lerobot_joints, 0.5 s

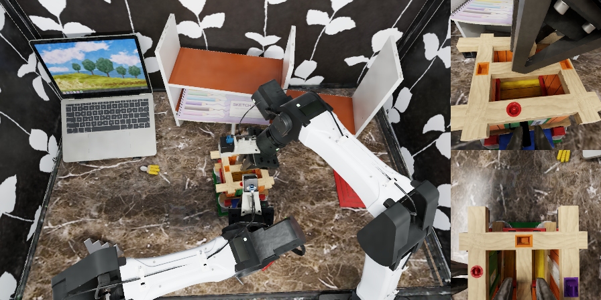R joints 30 114 110 -72 -27 -64, 335 -21 188, -4 50 -87, 99 12 2, 24. L joints -72 102 68 -25 -56 -55, 261 -28 157, 88 -1 -48, 0 -100 3, 13. Camera 22 40 818, 49 -2 -87, -3 -100 1
{"right_j1.pos": 30.2, "right_j2.pos": 114.4, "right_j3.pos": 110.1, "right_j4.pos": -72.1, "right_j5.pos": -27.0, "right_j6.pos": -63.8, "right_grip.pos": 25, "left_j1.pos": -71.5, "left_j2.pos": 102.2, "left_j3.pos": 68.3, "left_j4.pos": -25.4, "left_j5.pos": -55.6, "left_j6.pos": -55.2, "left_grip.pos": 13}

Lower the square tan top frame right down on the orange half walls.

{"right_j1.pos": 30.1, "right_j2.pos": 114.4, "right_j3.pos": 110.1, "right_j4.pos": -72.1, "right_j5.pos": -27.0, "right_j6.pos": -63.8, "right_grip.pos": 26, "left_j1.pos": -72.0, "left_j2.pos": 110.1, "left_j3.pos": 77.1, "left_j4.pos": -41.5, "left_j5.pos": -59.2, "left_j6.pos": -71.1, "left_grip.pos": 12}
